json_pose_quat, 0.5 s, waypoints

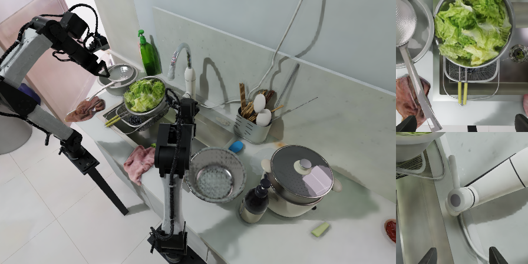R 480 54 107, 69 64 -34, 63 -30 72, 50. L 270 349 295, 44 0 -90, 0 -100 0, 94. Camera -53 -462 812, 48 41 -77, 64 -77 -1
{"right": {"position": [0.480, 0.054, 0.107], "rotation": [0.037, 0.566, 0.591, 0.574], "gripper": 0.050}, "left": {"position": [0.270, 0.349, 0.295], "rotation": [0.000, 0.974, -0.002, 0.227], "gripper": 0.094}}

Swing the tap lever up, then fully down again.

{"right": {"position": [0.496, 0.096, 0.111], "rotation": [0.041, 0.483, 0.626, 0.611], "gripper": 0.049}}
